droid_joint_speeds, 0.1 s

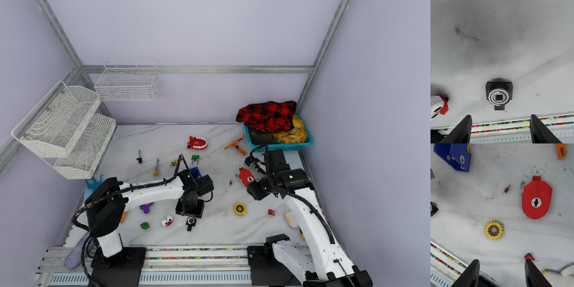R joints 11 58 61 -69 -12 -18, 208 -227 207, 33 26 -90, 54 -84 -5, 49. L joints -59 106 74 -64 5 -48, 148 27 65, -14 2 -99, -18 -98 0, 61. Camera -105 -70 883, 62 -1 -79, -1 -100 1

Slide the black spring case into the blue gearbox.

[-0.05, -0.02, 0.00, 0.03, 0.00, 0.03, 0.48, -0.03, 0.03, -0.03, 0.02, -0.03, 0.02, 0.32]
